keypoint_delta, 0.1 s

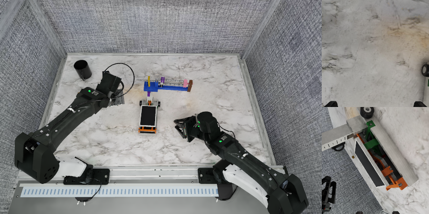R 88 798 352, -69 52 51, 21 81 -55, 27. L -212 754 469, -6 81 58, 99 -2 14, 70. Camera 923, 2 87 48, 100 -2 0

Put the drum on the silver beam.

R500500500499497503501504498 L438516531491509484519509489
